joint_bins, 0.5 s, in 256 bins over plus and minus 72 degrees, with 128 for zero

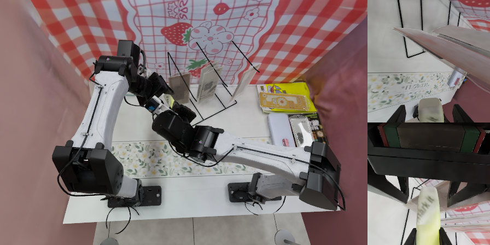R joints 65 85 61 -18 46 -11, 276 70 226, 87 17 -46, 44 -66 60, 23. L joints -6 91 86 -70 36 -35, 315 97 226, 14 -59 -79, 35 -72 60, 52. Camera -30 55 799, 39 -3 -92, -4 -100 1

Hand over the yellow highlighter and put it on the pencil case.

130 124 123 123 137 141 46 136 131 141 115 123 150 143
